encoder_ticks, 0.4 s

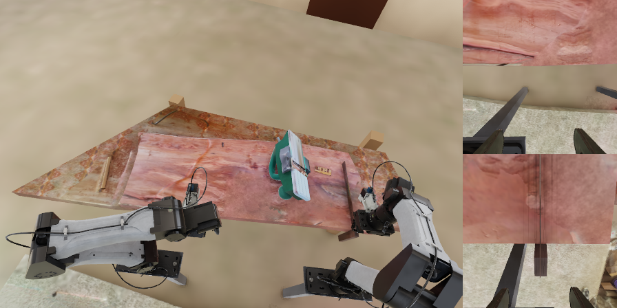R joints -26 73 45 -63 0 -25, 167 -391 64, -1 0 -100, 0 -100 0, 53. L joints -69 59 48 -72 -20 -67, 114 175 123, 36 1 -93, -1 -100 -1, 61. Camera -98 45 872, 54 4 -84, 10 -99 2
1758,2879,2564,1334,2051,1760,53,1261,2722,2598,1233,1820,1283,61

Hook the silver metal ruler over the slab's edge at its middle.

1754,2878,2531,1366,2050,1755,53,1261,2722,2598,1233,1820,1283,62
